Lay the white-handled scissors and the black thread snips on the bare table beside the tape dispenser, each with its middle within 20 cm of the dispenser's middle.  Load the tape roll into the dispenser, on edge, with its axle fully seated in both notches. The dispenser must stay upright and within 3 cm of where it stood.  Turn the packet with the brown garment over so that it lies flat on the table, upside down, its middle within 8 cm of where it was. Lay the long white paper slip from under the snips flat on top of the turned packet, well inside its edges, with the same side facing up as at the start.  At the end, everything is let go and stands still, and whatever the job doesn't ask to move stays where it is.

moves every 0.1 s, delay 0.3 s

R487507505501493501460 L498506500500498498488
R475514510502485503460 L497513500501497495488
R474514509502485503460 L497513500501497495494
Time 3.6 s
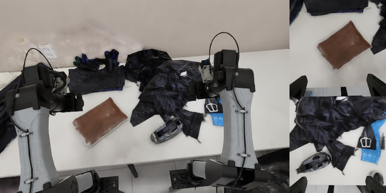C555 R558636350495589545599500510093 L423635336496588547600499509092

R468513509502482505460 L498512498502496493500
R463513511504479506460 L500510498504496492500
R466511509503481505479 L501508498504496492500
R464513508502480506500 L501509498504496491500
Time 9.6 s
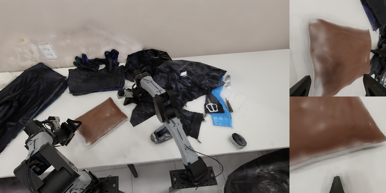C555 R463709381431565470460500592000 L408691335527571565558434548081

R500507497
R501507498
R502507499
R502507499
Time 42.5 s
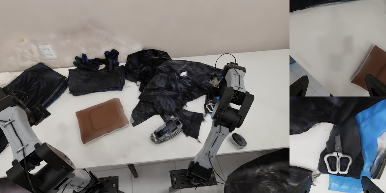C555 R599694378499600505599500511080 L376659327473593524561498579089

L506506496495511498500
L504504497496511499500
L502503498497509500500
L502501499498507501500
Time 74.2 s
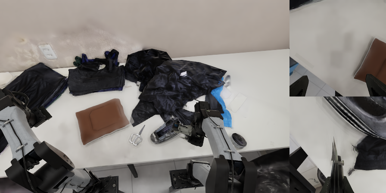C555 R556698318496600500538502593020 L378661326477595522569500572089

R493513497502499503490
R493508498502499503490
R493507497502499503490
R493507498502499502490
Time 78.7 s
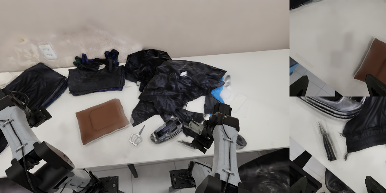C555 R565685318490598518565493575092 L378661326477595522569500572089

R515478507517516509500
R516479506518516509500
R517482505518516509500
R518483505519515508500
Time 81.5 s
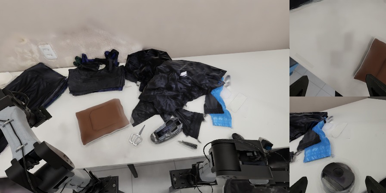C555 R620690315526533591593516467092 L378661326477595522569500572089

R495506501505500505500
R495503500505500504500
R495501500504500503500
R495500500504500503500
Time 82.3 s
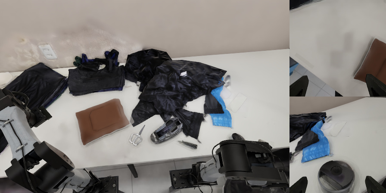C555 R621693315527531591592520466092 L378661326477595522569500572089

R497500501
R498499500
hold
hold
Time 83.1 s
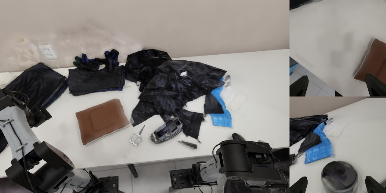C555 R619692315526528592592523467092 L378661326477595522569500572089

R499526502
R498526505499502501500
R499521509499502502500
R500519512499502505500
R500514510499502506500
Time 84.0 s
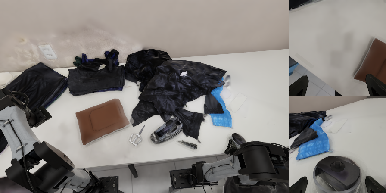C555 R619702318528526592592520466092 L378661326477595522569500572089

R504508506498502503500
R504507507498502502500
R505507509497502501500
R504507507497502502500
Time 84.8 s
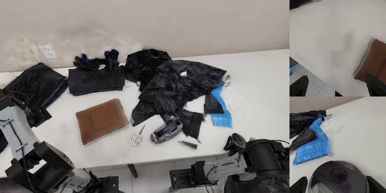C555 R620704322527527592592522466092 L378661326477595522569500572089

R504503502498501499500
R504503501
R503502500
R503500500
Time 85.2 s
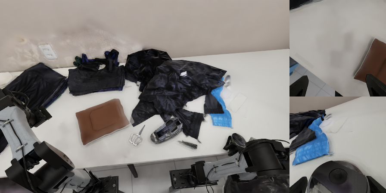C555 R620704323528528592591523466092 L378661326477595522569500572089

R503499500
R503499500
R503499500
hold
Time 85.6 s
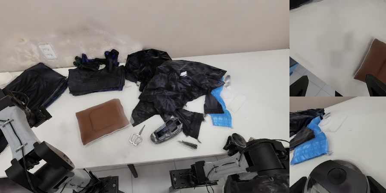C555 R620705323528529592591523465092 L378661326477595522569500572089

hold
hold
hold
hold
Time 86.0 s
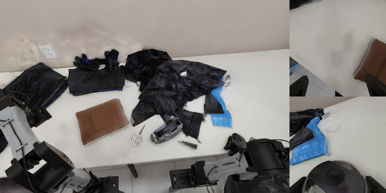C555 R621705323529529591591522465092 L378661326477595522569500572089

R499500500500500500460
R499500500500500500460
R499500500500500500460
R499500500500500500460
R499500500500500500460
hold
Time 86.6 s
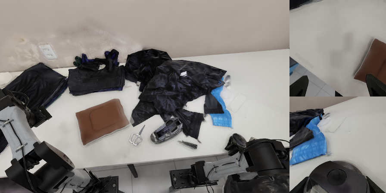C555 R621705323529529591591522465082 L378661326477595522569500572089

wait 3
R499493500
R499485500
R497462501498499500490
R496440502496498498490
R491427505491494493490
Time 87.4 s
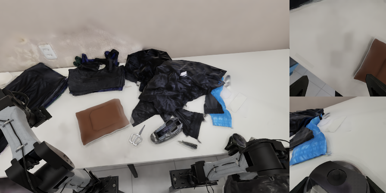C555 R621704323528530591590525465082 L378661326477595522569500572089

R487426507487490491490
R479436509483488490490
R477444509481486489490
R476457508481487489490
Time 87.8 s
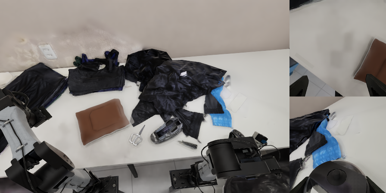C555 R612687324517541590587537467082 L378661326477595522569500572089

R477467507481488488490
R482478504485491490490
R479484504485491491490
R474488506484491493490
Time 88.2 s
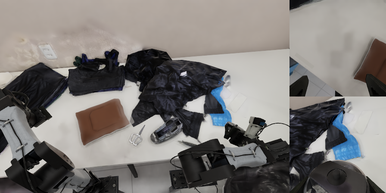C555 R600673328503557582592530476082 L378661326477595522569500572089

R476489505486492493490
R476490505487493492490
R472493505485494493490
R475493505487496494490
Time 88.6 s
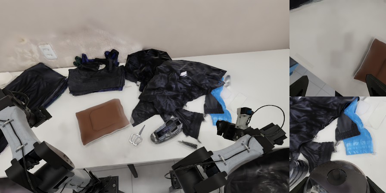C555 R589670330494570571596522486082 L378661326477595522569500572089

R476492505487497493490
R474493505486496492490
R478493504488498493490
R479492505488498492490
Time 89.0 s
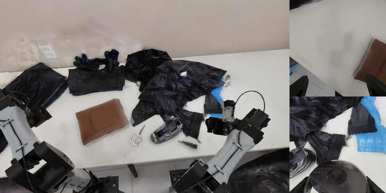C555 R579670332490579560599516495082 L378661326477595522569500572089

R476492506487497491490
R482493506490498492490
R482494506490498490490
R478494507489497489490
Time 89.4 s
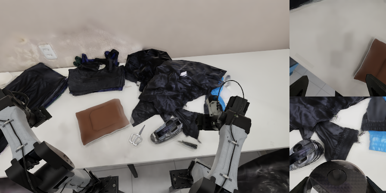C555 R567670334488588546599510506082 L378661326477595522569500572089

R483493507492498491490
R483495509492498490490
R478497509491495488490
R482496510494496490490
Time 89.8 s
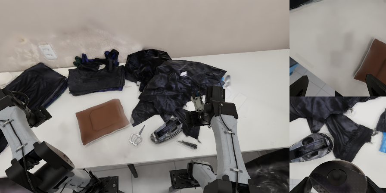C555 R554671336491595530598504519082 L378661326477595522569500572089

R483499510494496489490
R479501511493494487490
R484500510496495490490
R486502509496496490490
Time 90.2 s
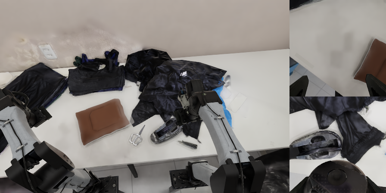C555 R546672337496598519596498529082 L378661326477595522569500572089

R487501509497496490490
R484503511497494490490
R491502508498497492490
R498502507501499494490
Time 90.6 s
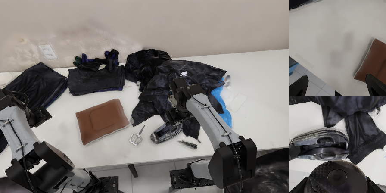C555 R537675339506599509591491541082 L378661326477595522569500572089

R501503506502501496490
R502505505502501497490
R502508504501501497490
R503509501500501497490
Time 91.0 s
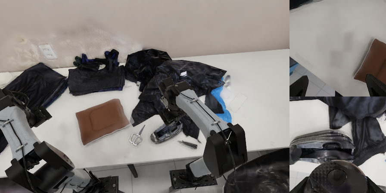C555 R534678340510599506588488546082 L378661326477595522569500572089

R504511499499501496490
R504511499499501497490
R504511499499501497490
R504508499500501497490
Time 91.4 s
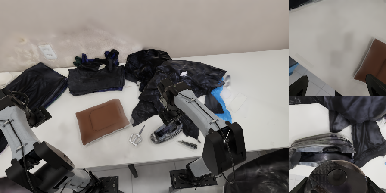C555 R533680342511599508588487546082 L378661326477595522569500572089

R504505498500501497490
R504503499500501497490
R505502499500502497490
R505502499500502497490
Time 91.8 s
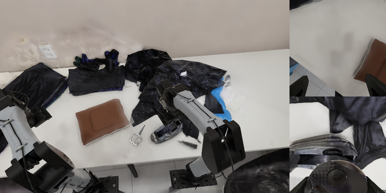C555 R533682342511599507587487547082 L378661326477595522569500572089

R505502499500502497490
R504502499
R503502499
R502501499
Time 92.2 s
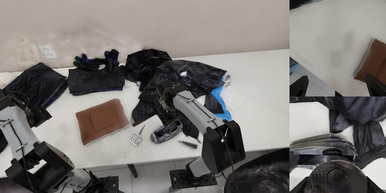C555 R533682342512599507588486546082 L378661326477595522569500572089

hold
hold
hold
R499502498501499501490
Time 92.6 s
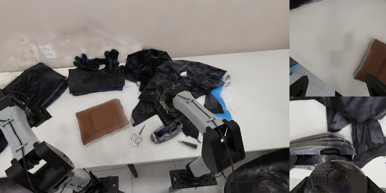C555 R534683342514599507588484545082 L378661326477595522569500572089

R499505497
R498505496503499502490
R498500498503500502490
R498496499503500502490
R498493501503500502490
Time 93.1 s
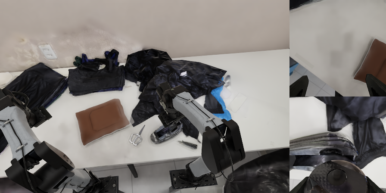C555 R534685341514599507588484546082 L378661326477595522569500572089

R498493501503500502490
R498493501503500502490
R498493501503500502490
R499494501503500502490
R499497501
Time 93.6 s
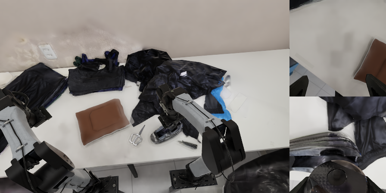C555 R534686340514599507588484546082 L378661326477595522569500572089

hold
hold
hold
R499505499
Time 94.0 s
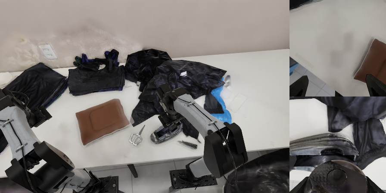C555 R534684340513599510588484545082 L378661326477595522569500572089

R499508498
R500510498
R499510498
R499508499
R499508499
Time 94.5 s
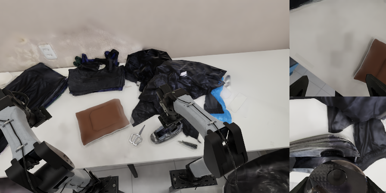C555 R534686340513599510588484545082 L378661326477595522569500572089

R499508499
R499510499
R499508498
R499505498
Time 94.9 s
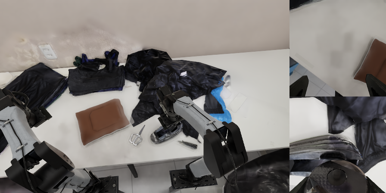C555 R534689340512599511588484545082 L378661326477595522569500572089

R499503499
R499503499
R499503500
R499503499
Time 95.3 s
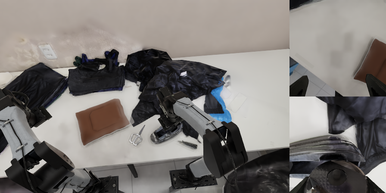C555 R534690340513599510588484545082 L378661326477595522569500572089

R499503499
R499503500
R500503500
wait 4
R500504500
R500509500
R501512499
R501512499
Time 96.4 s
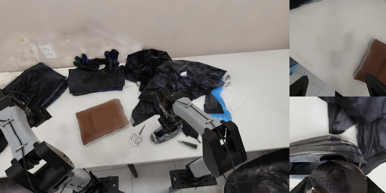C555 R534691340513599510588484545082 L378661326477595522569500572089

R501507499
R501506499
R500506500
R500507499
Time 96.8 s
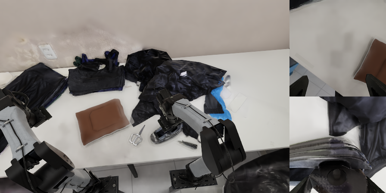C555 R534695340513599510588484545082 L378661326477595522569500572089

R501507499
R501507499
R500507500
R500505499
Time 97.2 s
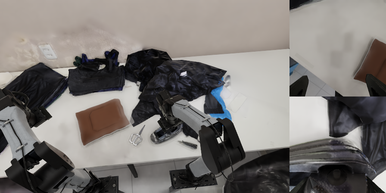C555 R534697340513599510588484545082 L378661326477595522569500572089

R500502499
R500503499
R500503499
R500502499
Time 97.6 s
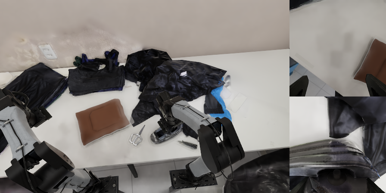C555 R534698340513599510588484545082 L378661326477595522569500572089

R501502499
R500502499
R500502499
R501502499
R501502499
R501502499
R501502499
R501502499
R501502499499500500514
R501502499499500500512
R501502499499500500510
R500498500
R499496502
R499496502
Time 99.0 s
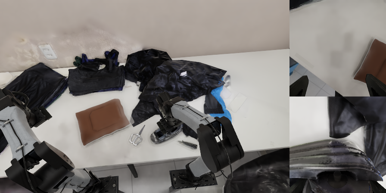C555 R534700339513599509588484545092 L378661326477595522569500572089

R499497502
R499497502
R499491502
R498485501
R496475502
R495467503503500501500
R497453505506501502500
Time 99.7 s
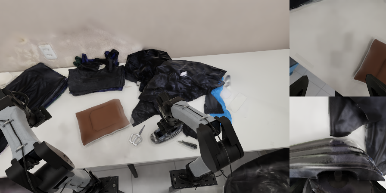C555 R534699339514599507588485546092 L378661326477595522569500572089

R500443508507503503500
R518445518511510504500
R534453526513516505500
R544467525511517503500
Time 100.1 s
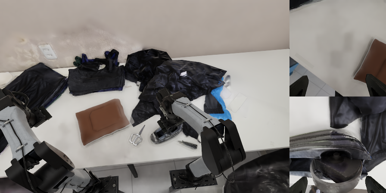C555 R534687337514599505588485546092 L378661326477595522569500572089

R542475521509514502500
R539480518509511501500
R526484513507506501500
R526486515508506501500
